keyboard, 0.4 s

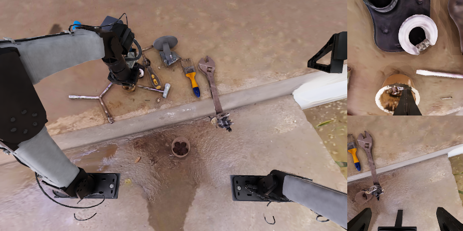R 351 255 224, 0 89 45, 100 1 -2, 90. L -181 513 342, 1 99 13, 98 1 -19, 2. Camera 786, 0 93 37, 100 1 0

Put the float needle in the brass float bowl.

L> d1 r1 s1 z15
